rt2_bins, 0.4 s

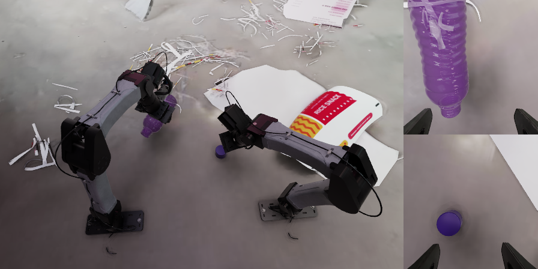R 239 -138 115, 41 9 -91, 26 -97 2, 69. L 362 136 129, 17 -9 -98, -54 -84 -1, 88. Camera -165 -10 898, 49 -1 -87, -7 -100 -2

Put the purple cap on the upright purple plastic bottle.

0 118 137 119 127 129 139 62 136 142 127 129 130 131 10
